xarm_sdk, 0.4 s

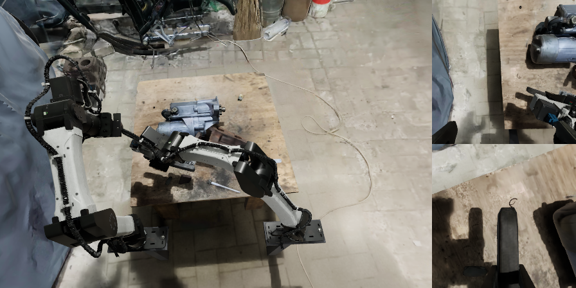R 266 206 103, 31 40 -86, 93 -33 18, 19. L 273 327 307, 48 1 -88, 2 -100 -1, 94. Camera -173 -9 931, 51 -1 -86, -4 -100 -2
right.set_servo_cartesian([266.3, 206.2, 103.2, 168.3, -28.5, 75.8])
right.set_gripper_position(175)
left.set_servo_cartesian([272.6, 326.7, 307.3, -179.6, -28.5, 1.0])
left.set_gripper_position(850)

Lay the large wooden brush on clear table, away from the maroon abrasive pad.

right.set_servo_cartesian([263.5, 191.0, 124.0, 167.3, -26.3, 73.6])
right.set_gripper_position(122)
